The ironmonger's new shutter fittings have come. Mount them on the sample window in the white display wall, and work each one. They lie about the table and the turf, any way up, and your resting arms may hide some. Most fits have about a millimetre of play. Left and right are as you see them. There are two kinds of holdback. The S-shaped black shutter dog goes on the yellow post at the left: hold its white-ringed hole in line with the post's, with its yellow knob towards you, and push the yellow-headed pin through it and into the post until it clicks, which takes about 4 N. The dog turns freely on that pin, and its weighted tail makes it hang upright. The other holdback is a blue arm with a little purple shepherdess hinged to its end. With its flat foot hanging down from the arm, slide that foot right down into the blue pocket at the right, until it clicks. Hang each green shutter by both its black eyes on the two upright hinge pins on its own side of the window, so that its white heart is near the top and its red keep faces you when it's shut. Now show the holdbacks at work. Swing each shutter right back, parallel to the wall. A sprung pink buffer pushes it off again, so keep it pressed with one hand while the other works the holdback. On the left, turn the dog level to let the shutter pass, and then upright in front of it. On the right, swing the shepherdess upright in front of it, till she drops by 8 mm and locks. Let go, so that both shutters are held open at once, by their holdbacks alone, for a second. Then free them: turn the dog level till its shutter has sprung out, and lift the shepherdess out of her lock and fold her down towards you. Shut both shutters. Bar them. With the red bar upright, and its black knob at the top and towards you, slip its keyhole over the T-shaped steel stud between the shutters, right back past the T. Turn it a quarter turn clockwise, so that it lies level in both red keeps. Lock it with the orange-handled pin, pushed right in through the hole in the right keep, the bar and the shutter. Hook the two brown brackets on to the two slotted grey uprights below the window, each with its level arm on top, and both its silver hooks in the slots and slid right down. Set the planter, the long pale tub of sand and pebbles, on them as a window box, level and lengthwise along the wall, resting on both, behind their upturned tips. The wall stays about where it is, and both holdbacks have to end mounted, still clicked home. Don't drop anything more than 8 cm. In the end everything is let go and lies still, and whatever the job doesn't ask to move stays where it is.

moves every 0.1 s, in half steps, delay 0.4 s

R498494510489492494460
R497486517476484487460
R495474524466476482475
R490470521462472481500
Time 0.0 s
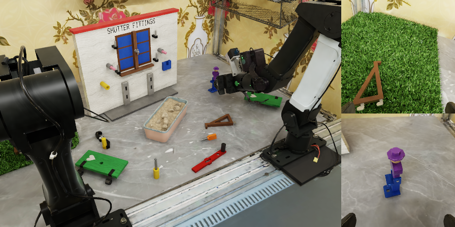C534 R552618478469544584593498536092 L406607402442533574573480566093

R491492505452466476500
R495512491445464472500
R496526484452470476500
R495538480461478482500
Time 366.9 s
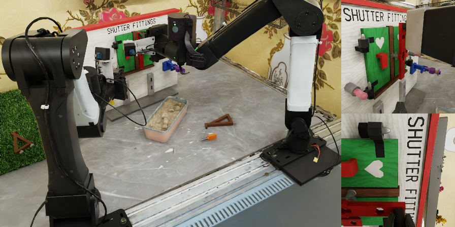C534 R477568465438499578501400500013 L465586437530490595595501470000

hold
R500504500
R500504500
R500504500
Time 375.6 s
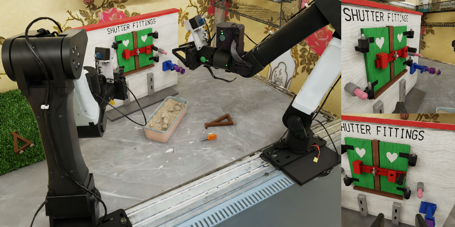C534 R506579460421510561560493579033 L465586437530490595595501470000

R562600405483446456500
R546584420484458466500
R547586422484458468500
R553588419484456468500
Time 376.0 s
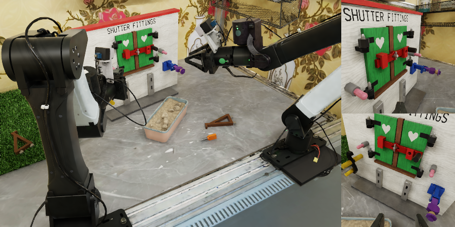C534 R516585451412526541538486591033 L465586437530490595595501470000

R548576432486464474500
R550576425486462474500
R551576418486458474500
R548570426488462478500
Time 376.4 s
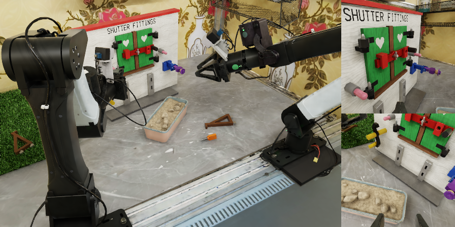C534 R522591444411539525521486597033 L465586437530490595595501470000

R553572425489462477500
R554574423488462476500
R553574428486464477500
R551572426485464478500
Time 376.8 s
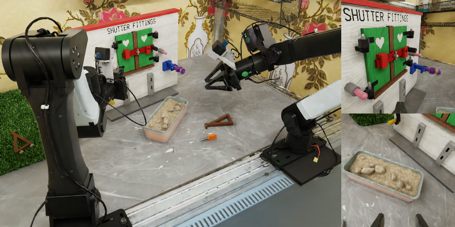C534 R530601437415552510504488599033 L465586437530490595595501470000

R546564426485466481500
R543558429485468484500
R538550433486472488500
R530538441486480491500
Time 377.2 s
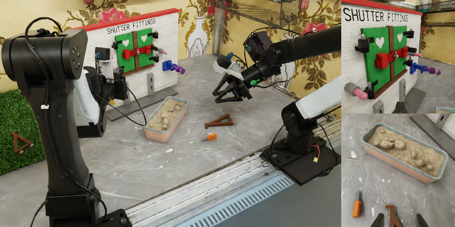C534 R536609432420560499491490599033 L465586437530490595595501470000

R520532442486482497500
R513532444484484498500
R508532445484486498500
R507528449484488498500
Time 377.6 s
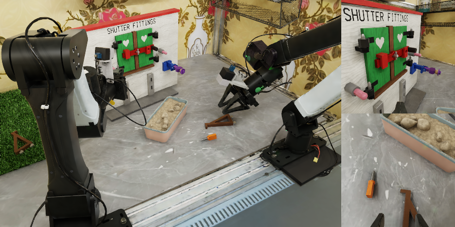C534 R540616428426567489478492597033 L465586437530490595595501470000

R503522453487488501500
R504522455487490501500
R504524455486490500500
R505520456486492500500
